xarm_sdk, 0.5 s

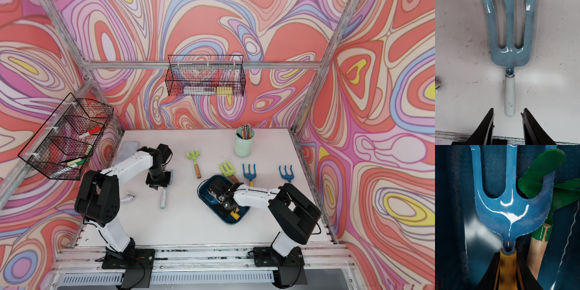R 211 -98 21, 20 8 -98, 72 -69 9, 20. L 289 213 78, -5 6 -100, 1 -100 -6, 37. Camera -126 -54 899, 64 -1 -77, -1 -100 0
right.set_servo_cartesian([210.9, -97.7, 20.8, 174.8, -11.3, 47.2])
right.set_gripper_position(179)
left.set_servo_cartesian([288.8, 213.3, 78.2, -176.5, 2.8, 0.5])
left.set_gripper_position(329)

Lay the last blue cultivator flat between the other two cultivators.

right.set_servo_cartesian([211.3, -100.8, 57.7, 174.8, -10.9, 47.2])
right.set_gripper_position(73)
left.set_servo_cartesian([286.3, 201.0, 117.9, -175.9, 2.1, 1.8])
